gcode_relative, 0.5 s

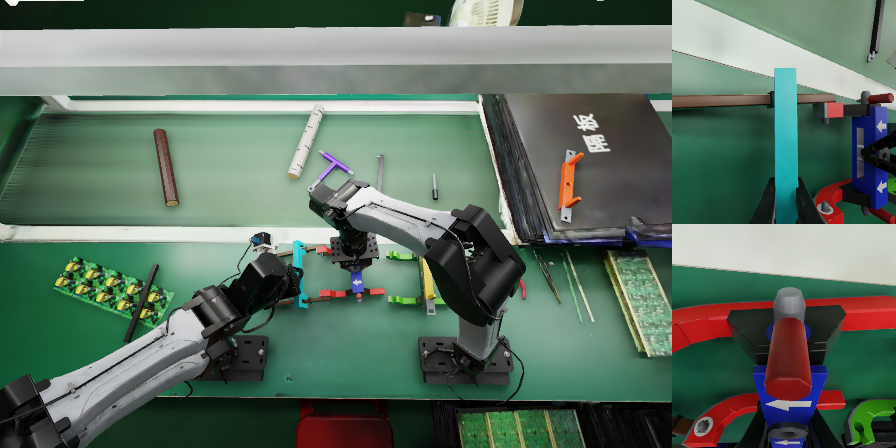R 193 -29 49, -26 -6 -96, 10 -99 4, 26. L 172 109 60, 48 -40 -78, 10 -86 51, 14. Camera 3 5 773, 38 2 -92, 1 -100 -2

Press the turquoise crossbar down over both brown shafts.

T1 G91 G1 X0.0 Y0.0 Z0.0 A0.0 B0.0 C0.0 S0.0
T2 G91 G1 X1.2 Y1.1 Z-2.2 A0.6 B-2.2 C1.2 S0.0
